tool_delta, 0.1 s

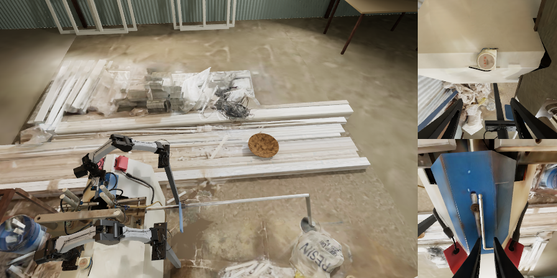R -771 1388 703, -4 100 1, -100 -4 -5, 21. L -688 1286 192, 3 100 -2, -7 3 100, 81. Camera 1414, 0 79 61, 100 0 0

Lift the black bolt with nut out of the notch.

R477488485507498525505 L500500500500500500501
